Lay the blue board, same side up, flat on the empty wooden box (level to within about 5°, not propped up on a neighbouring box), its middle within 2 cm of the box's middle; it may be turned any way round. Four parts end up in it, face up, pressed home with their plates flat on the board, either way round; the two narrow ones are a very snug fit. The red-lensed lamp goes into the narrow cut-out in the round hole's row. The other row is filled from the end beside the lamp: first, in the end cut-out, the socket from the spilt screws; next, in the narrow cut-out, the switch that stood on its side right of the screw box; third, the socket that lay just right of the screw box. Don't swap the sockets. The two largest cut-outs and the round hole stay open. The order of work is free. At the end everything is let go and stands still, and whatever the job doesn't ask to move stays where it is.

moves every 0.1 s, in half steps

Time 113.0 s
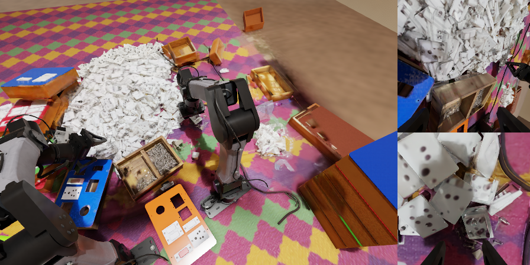C555 R496663391494594533591492540046 L420639333542573554549432554082

R518482516526456462500 L554438525496476445500
R516476519527456463500 L554440525493478445500
R509470521524466473500 L555442520491480444500
R502462524523478485500 L555440520490482443500
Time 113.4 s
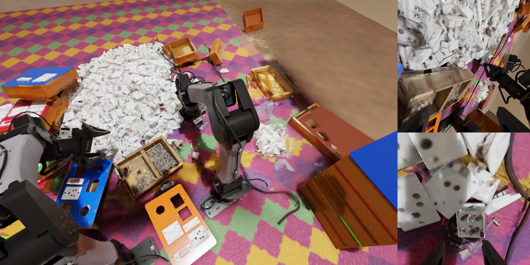C555 R499665391503594535580477555046 L427634336552564556525425561082

R497460525520486493500 L551440518487482443500
R496462522520492497500 L551440518485484442500
R496464519517494497500 L551442515483486443500
R494466518518494499500 L549444514483486443500
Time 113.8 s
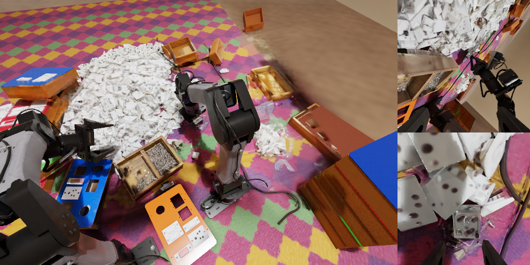C555 R499663392504592539578473556046 L433629338562554557502427568082

R494470515514496501500 L549444511481488441500
R495480511510496500500 L549442511480490443500
R498494506 L537450507486494455500
L532452506485496459500
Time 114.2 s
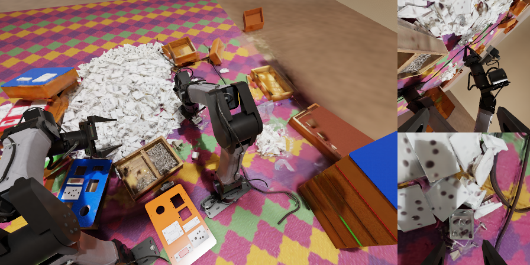C555 R498660394503590544577470556046 L439624339569545556483435574082

L529452504487496461500
L531454505486496462500
L528460503490498470500
L523462502490500473500
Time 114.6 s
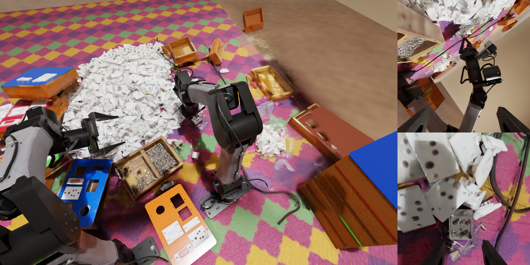C555 R498660394503590544577470556046 L442621340573540555473443578082

L520462503492500474500
L522460501492500474500
L524460501491500471500
L524460501491500471500
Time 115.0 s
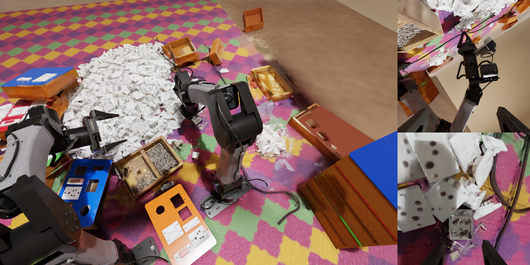C555 R498660394503590544577470556046 L444619340576535554467450580082

L520464500494500478500
L514470501497502483500
L510472500499502487500
L508474499501502491500
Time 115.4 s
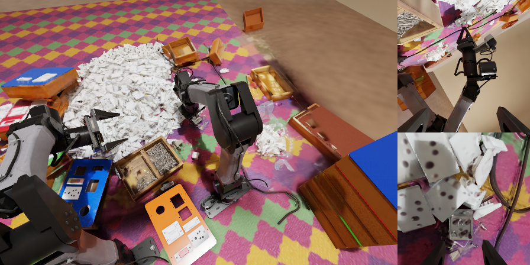C555 R498660394503590544577470556046 L445618340578533554464453581082

L508476499501502491500
L508476499501502491500
L508480499500502493500
L506486499
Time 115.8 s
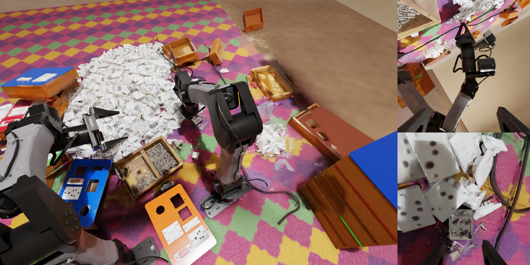C555 R498660394503590544577470556046 L446615340579531553463454581082

L504494498
hold
hold
hold
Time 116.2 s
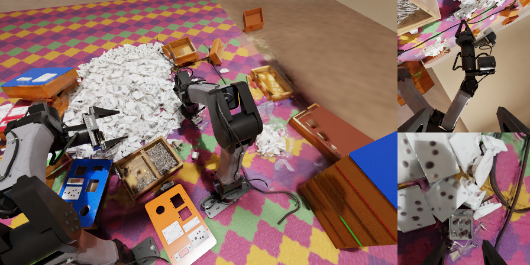C555 R498660394503590544577470556046 L446615340579530553463455581082

hold
R501510498497502500500
R502520497494502501500
R505528496492504501500
R505536496490504500500
R506542502492504501500
R506542505493504502500
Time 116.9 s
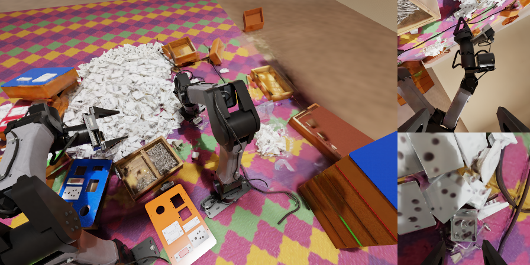C555 R499663393504591541576470557046 L446615340579530553463455581082

R505532506496504505500
R504526508
R505522511
R506526512
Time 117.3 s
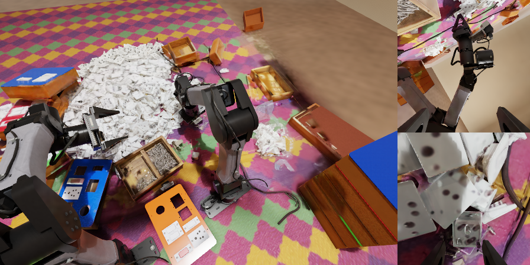C555 R498667393504591541576471557046 L446615340579530553463455581082

R506524509
R507524508
R509524509
R509524509
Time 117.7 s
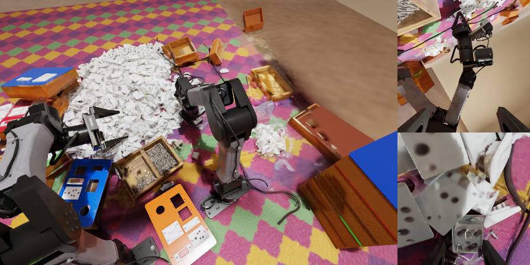C555 R499668394504591541577471557046 L446615340579530553463455581082

R510522507
R506516505
R505512506
R506512505
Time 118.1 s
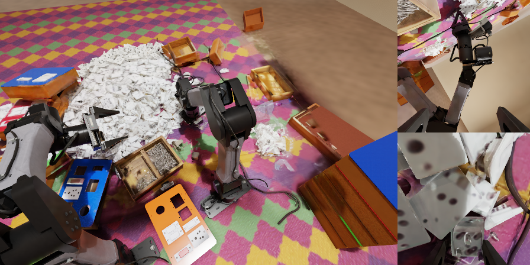C555 R499670394504591541577471557046 L446615340579530553463455581082

R505512504
R506512502
R506510502
R503506502
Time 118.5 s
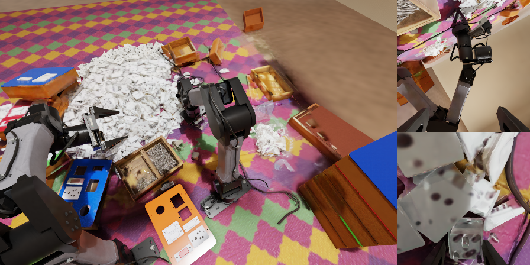C555 R500671395504591540578472556046 L446615340579530553463455581082

hold
hold
hold
hold
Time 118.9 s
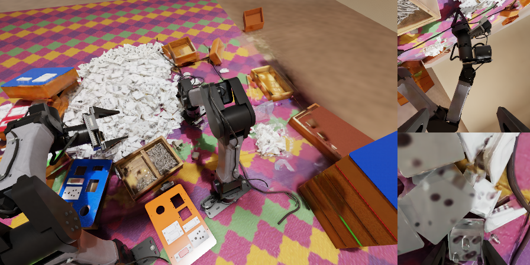C555 R500671395503592540578472556046 L446615340579530553463455581082

R500500500500500500471
R500498500501500498471
R500500500501500498485
R500500500500500500485
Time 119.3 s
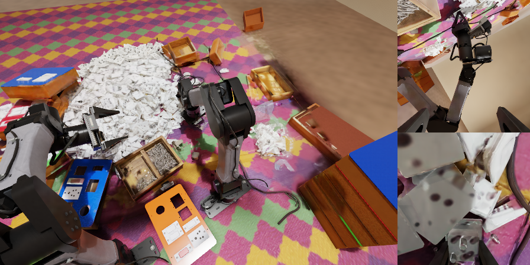C555 R500671395503592540578472556033 L446615340579530553463455581082

R498500499500500500485
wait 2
R508484486
R517466473
R516422467
R515380466
R490372483505504516490
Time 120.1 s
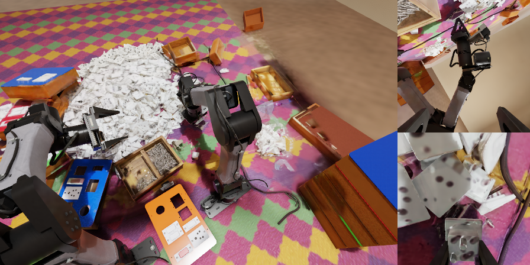C555 R501666391504592539577473557033 L446615340579530553463455581082

R464380498512508531490
R447418501511512543490
R440444501509514549490
R432452508510516554490
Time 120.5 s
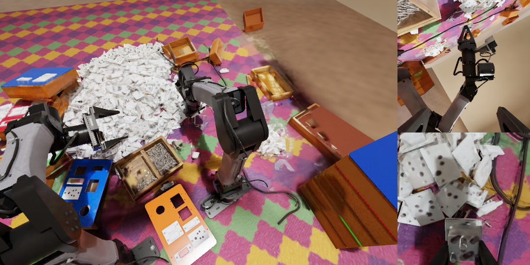C555 R497655392492590543583481553033 L446615340579530553463455581082

R422448515513514559490
R417446516516512563490
R413444513517510565490
R412440512516508566490
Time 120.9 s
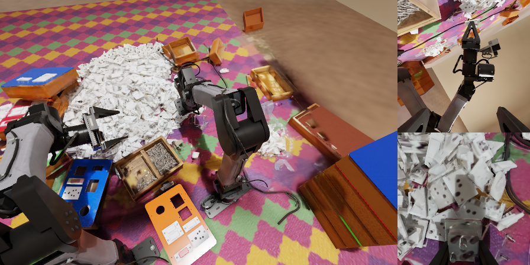C555 R488654394474585546588501547033 L446615340579530553463455581082

R410432511515506568490
R410424508515504568490
R409418505514502569490
R411412499512498568490
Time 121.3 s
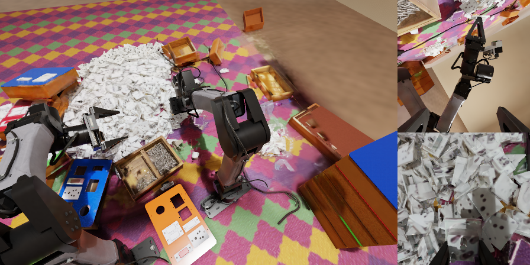C555 R478651394455575549587523544033 L446615340579530553463455581082

R415408495511496570490
R418402487509492569490
R420398481508490570490
R422394475506486569490
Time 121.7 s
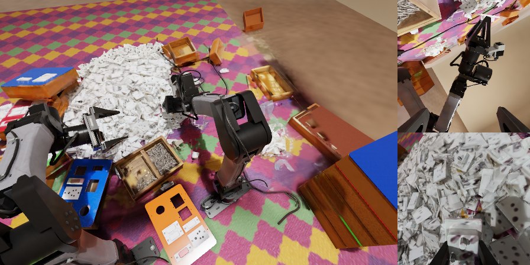C555 R469647392436560548577546544033 L446615340579530553463455581082

R424390469505484568490
R431388459503480567490
R434386452503476567490
R441386442503472564490
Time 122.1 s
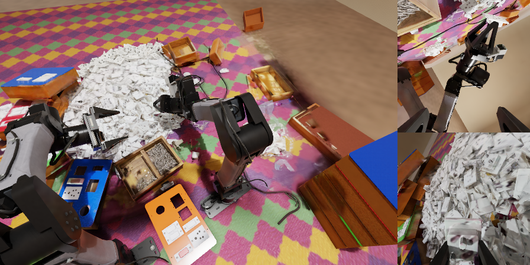C555 R460639387418540541557569545033 L446615340579530553463455581082

R444384434502468561490
R451384425501464560490
R457384419500460557490
R466388411499458552490
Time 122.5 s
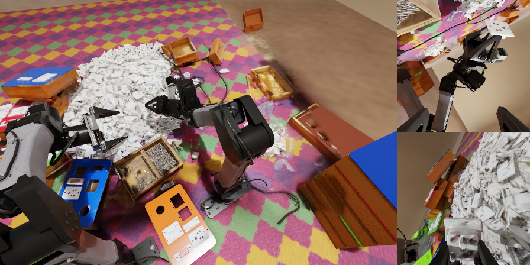C555 R454632378406521527532582547033 L446615340579530553463455581082

R472392403499456549490
R482398395500452544490
R490406391500452540490
R493420418505462531490
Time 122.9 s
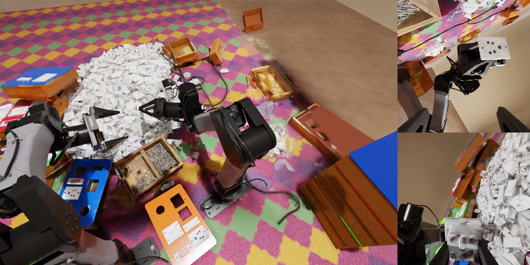C555 R451625366401505509509589545033 L446615340579530553463455581082

R499428420506464526490
R501434424506466522490
R504442424503468520490
R503448438505476516490
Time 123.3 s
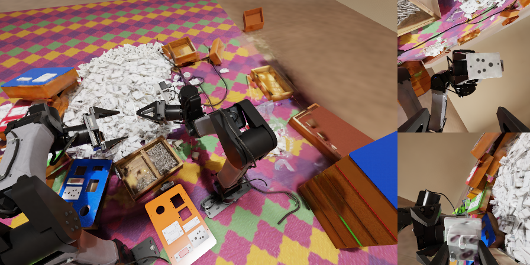C555 R451621357400498495496590543033 L446615340579530553463455581082

R506452445508478513490
R507456450506480512490
R505460452507482510490
R506464455506482509490
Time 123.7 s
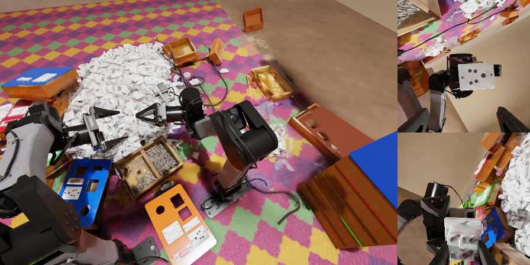C555 R451619353401495488490590542033 L446615340579530553463455581082

R506464458506484509490
R505466459506486509490
R505468459507486508490
R506468462507486508490
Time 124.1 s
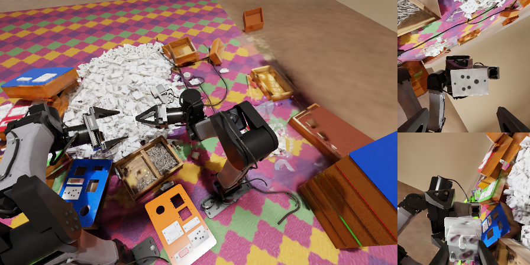C555 R452618349402493482486590540033 L446615340579530553463455581082

R504468468507490508490
R503470475507492508490
R503472480505494506490
R501472481506496505490
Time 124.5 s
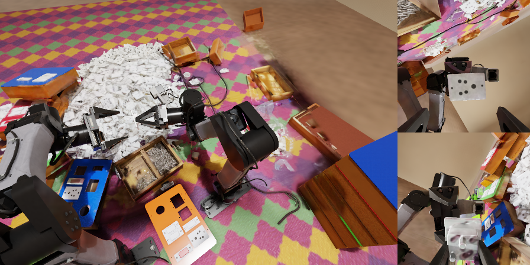C555 R452617348402492480485590540033 L446615340579530553463455581082

R500474483506496505490
R500476483506496505490
R499482487505496504490
R500490493
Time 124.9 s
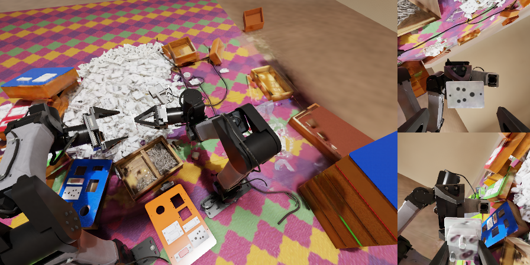C555 R452615346403491478482589542033 L446615340579530553463455581082

R500494497
R500494500
R500494500
R500494500
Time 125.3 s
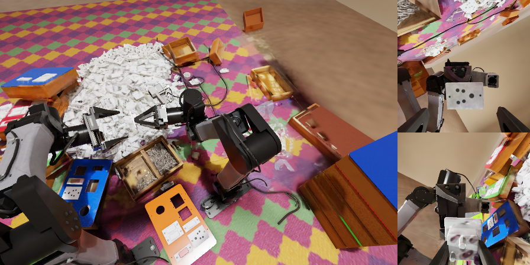C555 R452614345403491477482589542033 L446615340579530553463455581082

R500496500
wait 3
L506498505
L514496508497498500500
L520492510496496499500
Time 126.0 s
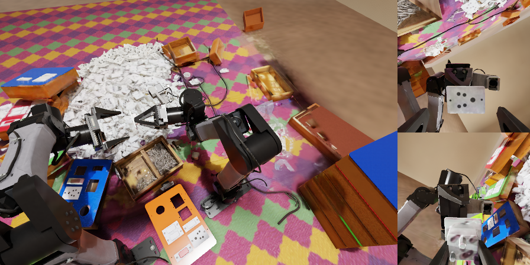C555 R452614345403491477482589543033 L447616341580530552463457582082

L522486511496494499500
L520476510499494502500
L521468508505496504500
L515468506506496505500
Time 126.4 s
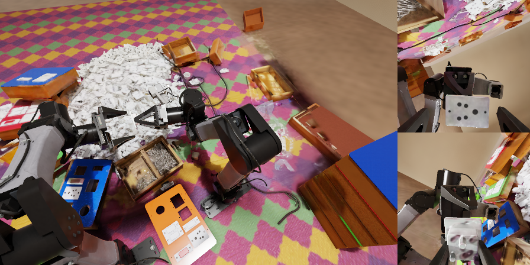C555 R452614345403491477482589543033 L450618342580531552461461584082

L515472503506496505500
L514474505506496505500
L515472503506496505500
L516470505508498503500
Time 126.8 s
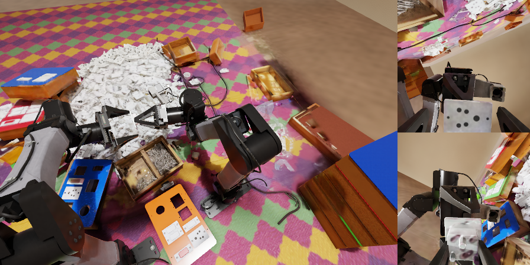C555 R452614345403491477482589543033 L453618344580532552461462584082

L516470505509498504500
L512470504509498504500
L509472501509498504500
L503470500509496504500
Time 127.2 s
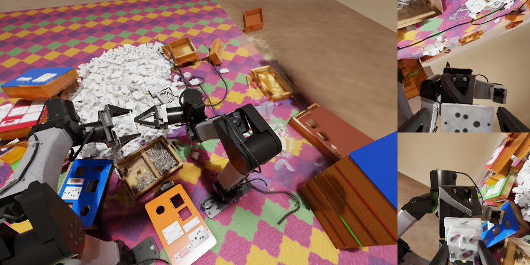C555 R452614345403491477482589543033 L454618345580531551461462584082

L502470497508496506500
L504470495508498506500
L504468495509498504500
L502472497509500504500
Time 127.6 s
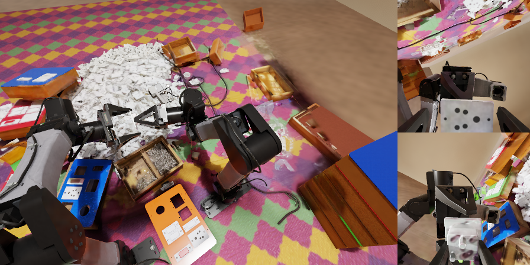C555 R452614345403491477482588543033 L455616344579531553460460583082

L500482500506500502500
L500494503
L499498504
L499498504
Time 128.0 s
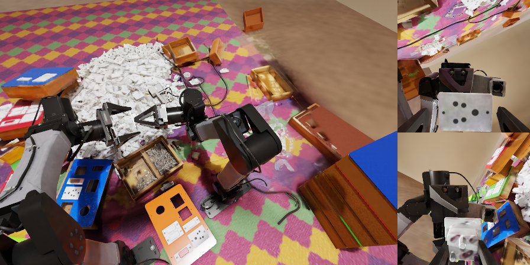C555 R452614345403491477482588543033 L455614344579531553461458582082

hold
hold
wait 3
L499498502500500500461
L499500502500500500461
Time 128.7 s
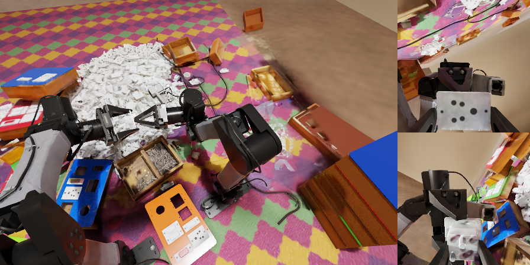C555 R452614345403491477481588543033 L455614344579531554461458582060

L499502502500500500480
L500504500500500500486
L500504500498500499486
L500504500498500499486
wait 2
R499500502498502499514
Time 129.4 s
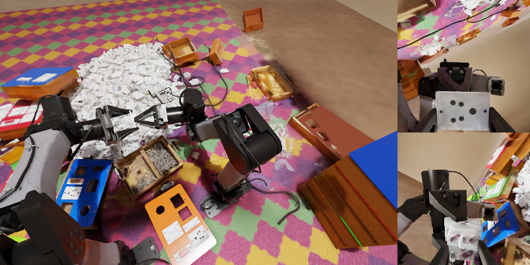C555 R452614345403491477481588543034 L455614344578531554461458582057

R499500502498502499511
R499502502498502499508
R500500503
hold
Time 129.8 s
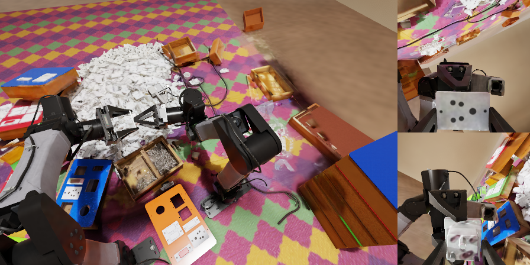C555 R452614345403491477482589543044 L455614344578531554461458582057

hold
R524502515502506501492 L475506489500500503490
R546504529503510502492 L451508482502500507490
R548506553509520501495 L433516476509502519490
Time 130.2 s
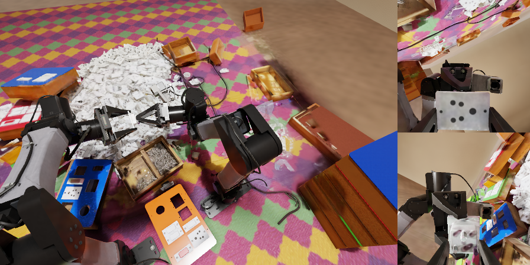C555 R455614349402491481483588544036 L451614344578532554462456581057

R546508566514528501500 L422524470515502531490
R534514569518532499500 L439530468516508536490
R531518580520538497500 L456530468516510539490
R534518589520544493500 L466528472516512539490
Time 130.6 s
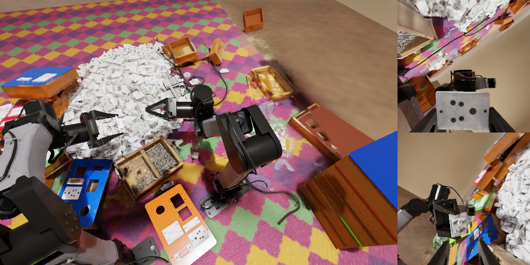C555 R460615357401492494490585552036 L442618343573538556470444577057

R536518596521548491500 L466528475515512541490
R541520597522548487500 L463526480515512541490
R546522593523548485500 L460526483515512541490
R553526591523548482500 L460528483512514541490
